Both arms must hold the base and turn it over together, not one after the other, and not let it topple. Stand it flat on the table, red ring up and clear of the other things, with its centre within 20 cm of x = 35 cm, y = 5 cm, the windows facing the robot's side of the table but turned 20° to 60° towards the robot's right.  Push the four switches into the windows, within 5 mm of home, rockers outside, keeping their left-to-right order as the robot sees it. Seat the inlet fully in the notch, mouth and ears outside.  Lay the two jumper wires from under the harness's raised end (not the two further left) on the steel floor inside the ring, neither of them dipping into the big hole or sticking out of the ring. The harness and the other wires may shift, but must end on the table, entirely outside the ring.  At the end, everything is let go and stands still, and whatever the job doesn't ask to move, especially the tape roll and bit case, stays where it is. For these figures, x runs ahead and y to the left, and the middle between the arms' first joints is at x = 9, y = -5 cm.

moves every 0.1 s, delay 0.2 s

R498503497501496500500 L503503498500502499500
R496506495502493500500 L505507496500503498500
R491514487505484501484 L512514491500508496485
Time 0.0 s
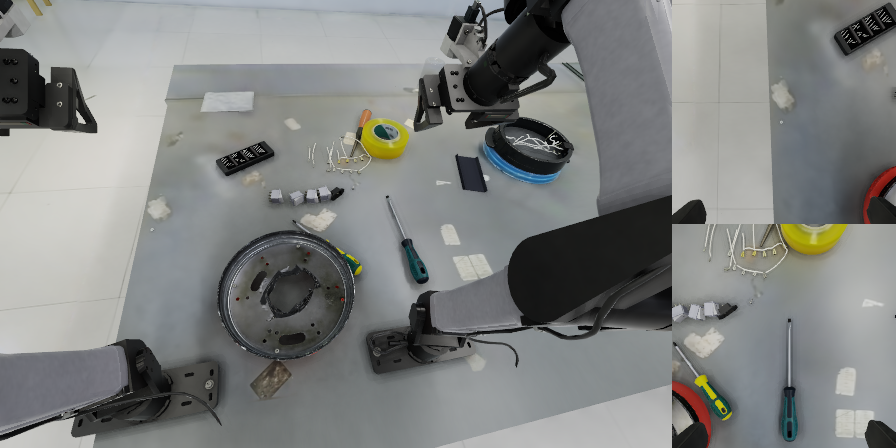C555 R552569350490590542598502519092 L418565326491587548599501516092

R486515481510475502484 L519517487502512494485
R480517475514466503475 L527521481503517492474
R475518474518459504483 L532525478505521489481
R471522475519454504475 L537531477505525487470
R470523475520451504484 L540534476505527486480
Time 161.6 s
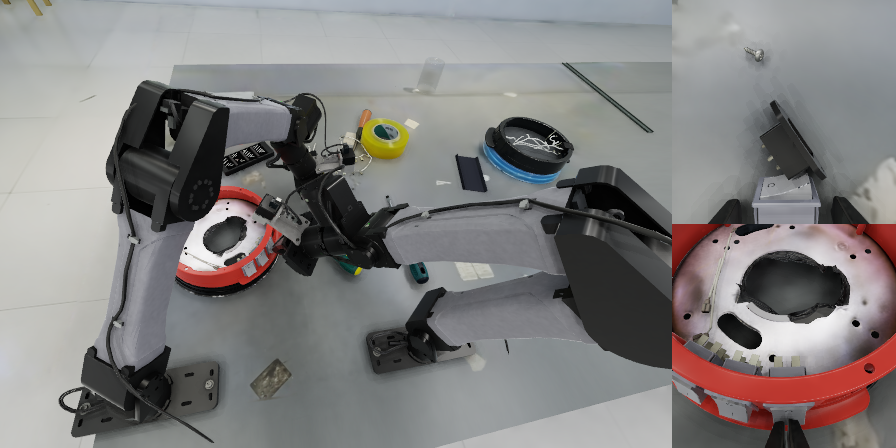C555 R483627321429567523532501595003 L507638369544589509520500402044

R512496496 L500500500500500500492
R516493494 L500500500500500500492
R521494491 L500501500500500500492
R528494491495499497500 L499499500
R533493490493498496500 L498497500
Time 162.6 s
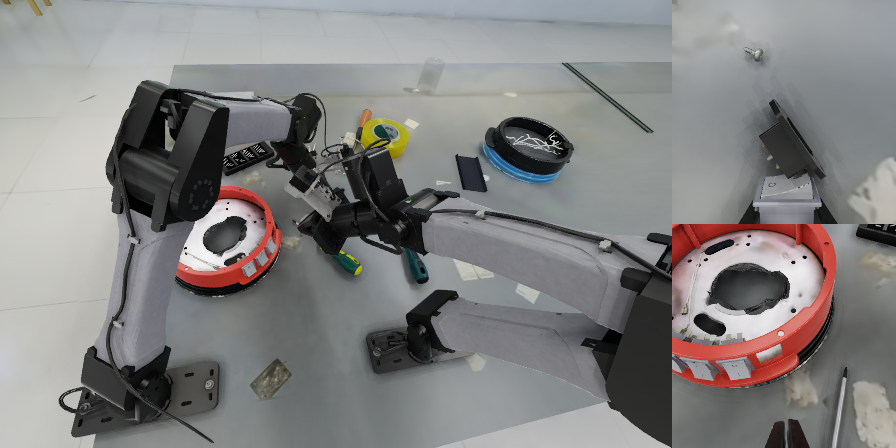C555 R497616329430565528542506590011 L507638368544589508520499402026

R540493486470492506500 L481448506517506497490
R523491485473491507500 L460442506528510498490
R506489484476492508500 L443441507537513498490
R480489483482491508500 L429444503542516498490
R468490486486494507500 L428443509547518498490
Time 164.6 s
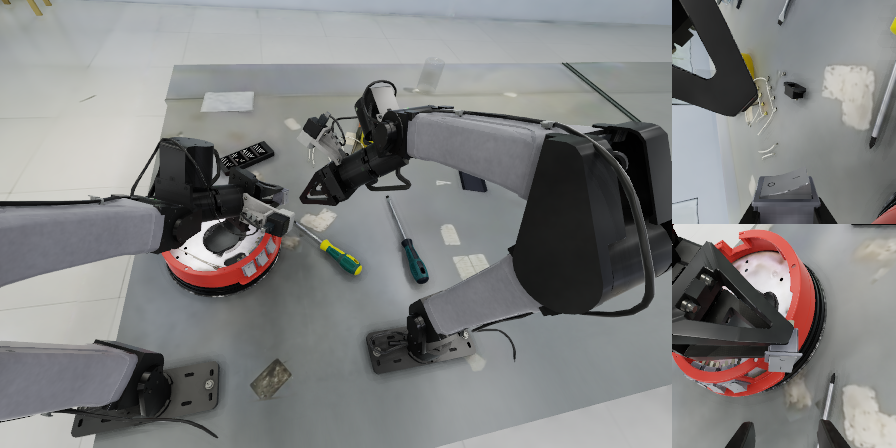C555 R497608341426567503539540583038 L484613345567546558481586453026

R501501494497499501500 L500489505505499500490
R500500496 L499494503503499500490
R499499497 L499498502
R499500498
R500500499
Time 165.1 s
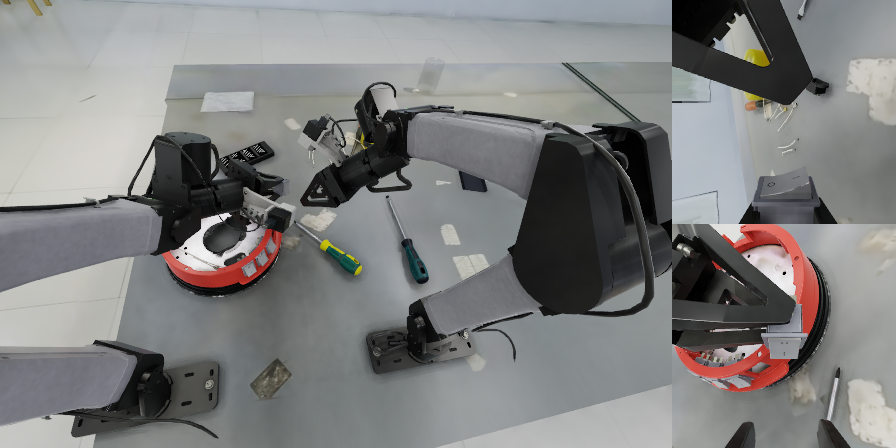C555 R497609340426567501540542582038 L484608347566541563482590460026

hold
hold
hold
hold
R493502504
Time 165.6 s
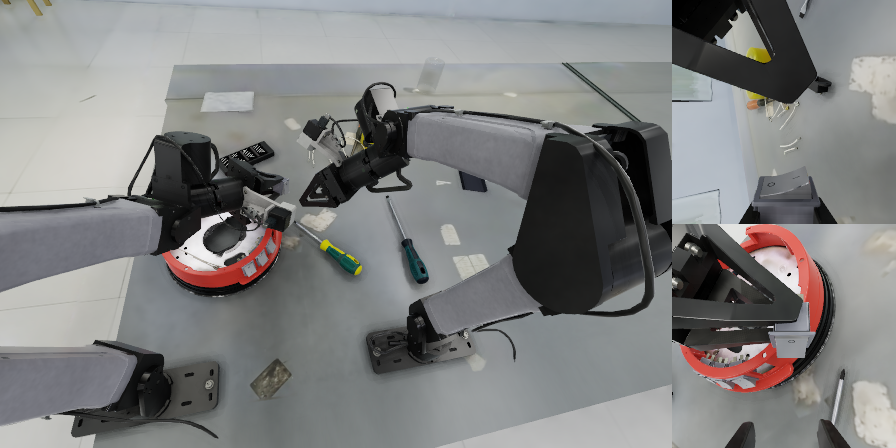C555 R497608339425566500538543581038 L484608347566541563482590461026

R486502508
R487501510
R484496514504502501500
R485493517505503501500
R484494517505503501500
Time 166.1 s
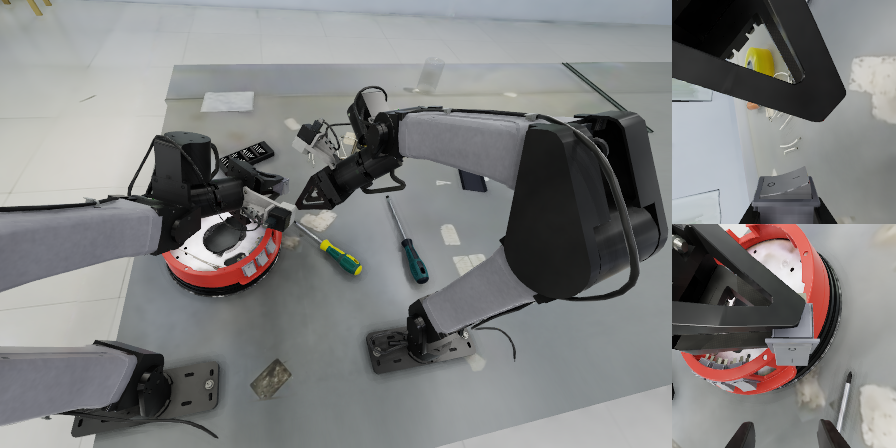C555 R495610339426567496537546581038 L484608347566541563482590461026

R486495518504503500500
R489496516504504500500
R490496516504504500500
R490496515505504499500
R489496516505503499500
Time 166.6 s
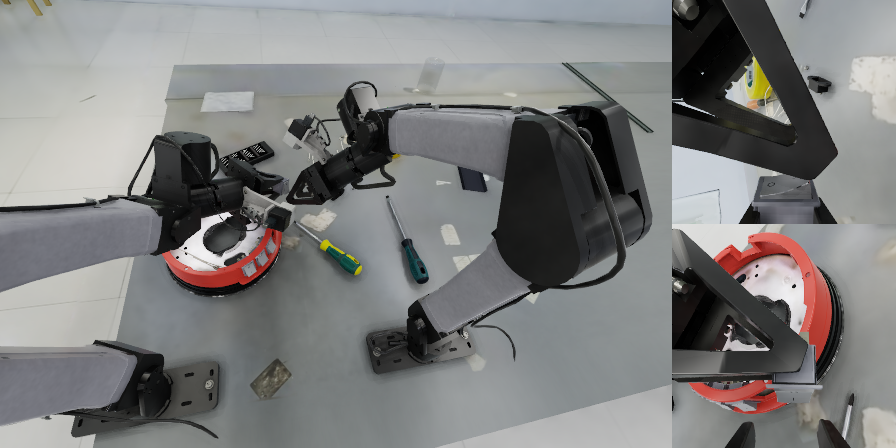C555 R490610341425566497536546581038 L484608347566541563482590461026

R490496515505503499500
R493496515505503499500
R496497513505504498500
R497497512505504498500
R498497512505504498500
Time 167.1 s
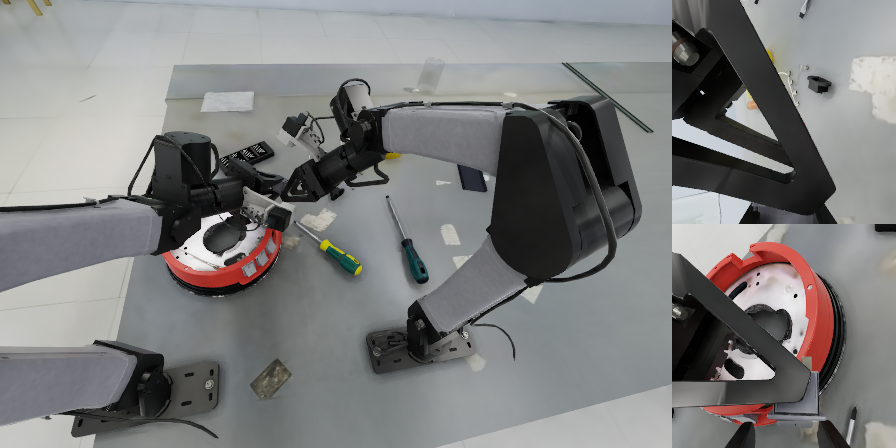C555 R487610342424565496536546581038 L484608347566541563482590461026

R498496512505503499500
R498496510504503499500
R499497507503502499500
R500499503
hold
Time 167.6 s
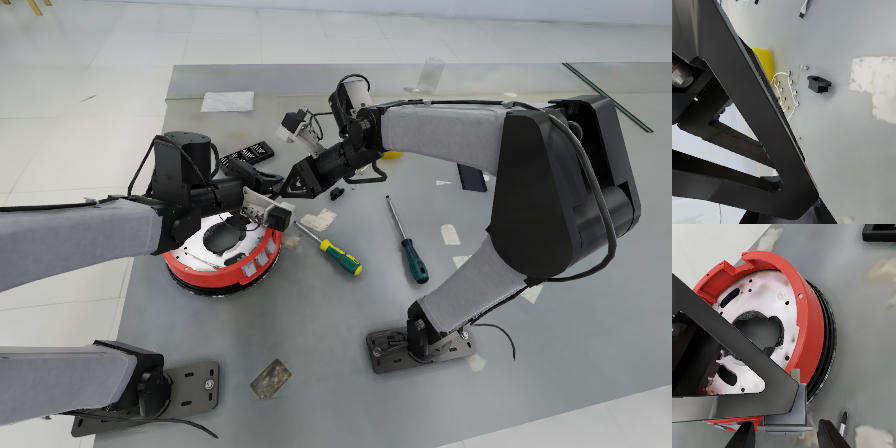C555 R487609345425566500538543582038 L484608347566541563482590461026

hold
hold
hold
R500499500500499501462
R499499500500499501462
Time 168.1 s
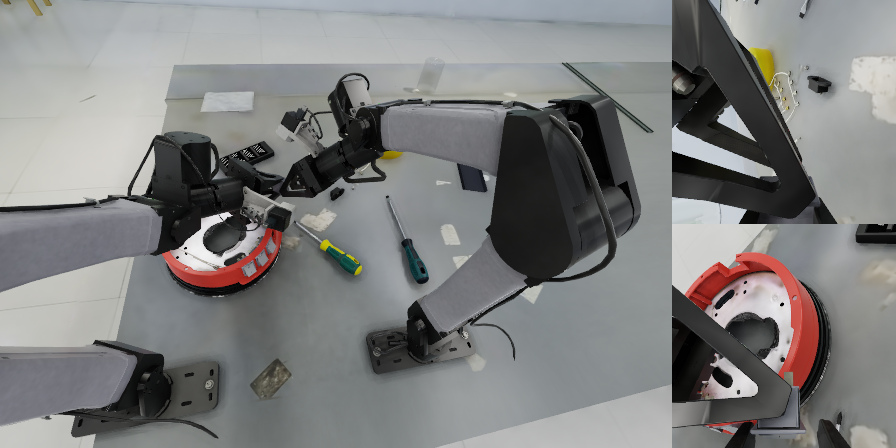C555 R487609345426567502540542581038 L484608347566541563482590461026

R501500502501500500477
R501500502501500500477
R501500502501500500477 L501500500499500500516
L501500500499500500516
L500500500500500500512
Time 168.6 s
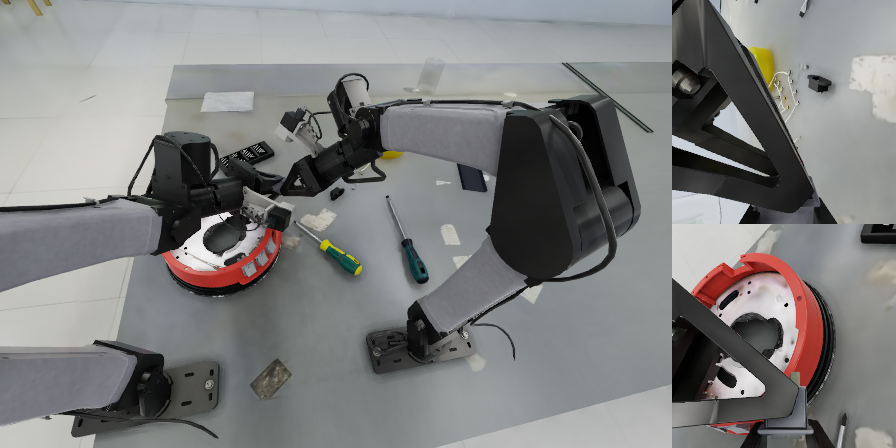C555 R487609345425566501539543581024 L484608347566541563482590461027

hold
R506501496502497501490 L493498502
R513503493504495501490 L486497503
R530506484507489502490 L479495504500500499500
R544510473510483503490 L474493506
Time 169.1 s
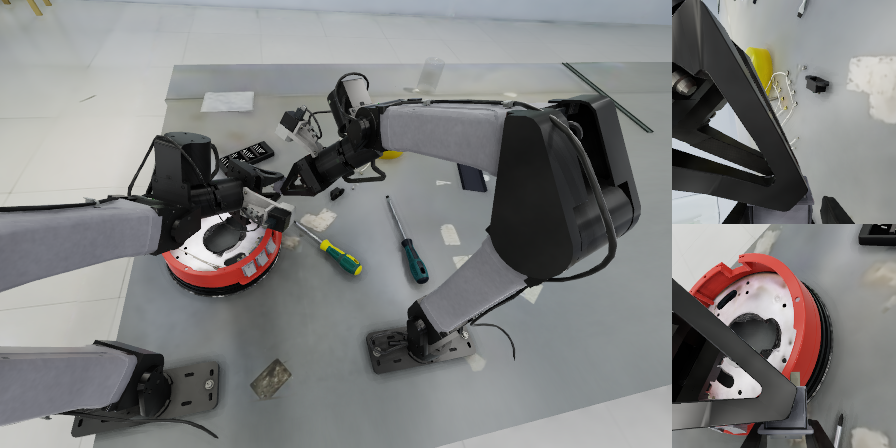C555 R487609345425566501539542582024 L484608347566541563482590460040

R539515462514474505490 L475489509493495497500
R526518456517466507490 L478483512488491494500
R508522455518461509490 L476479517479484490500
R500523457518460509490 L471480520471478487500
R496524463515465509490 L466483520465474485500
